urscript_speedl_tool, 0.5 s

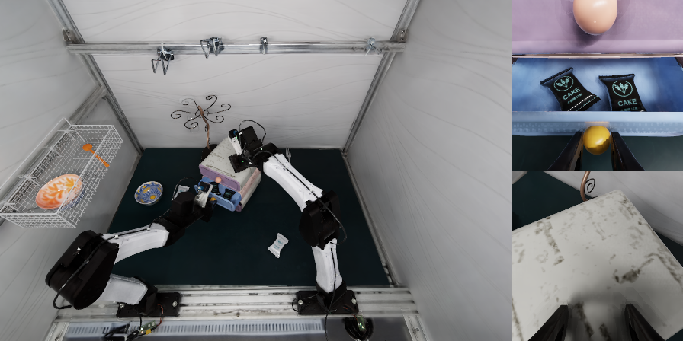R -67 652 586, -39 72 57, 83 0 56, 57. L -179 775 470, 41 51 76, 88 0 -48, 24. Camera 892, 0 77 63, 100 0 0

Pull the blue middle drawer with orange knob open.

speedl(in_tool([0.000, 0.001, 0.000, 0.00, 0.00, 0.00]), a=5) # right
rq_move(95) # right
speedl(in_tool([-0.065, 0.002, -0.110, -0.01, -0.31, 0.00]), a=5) # left
rq_move(204) # left
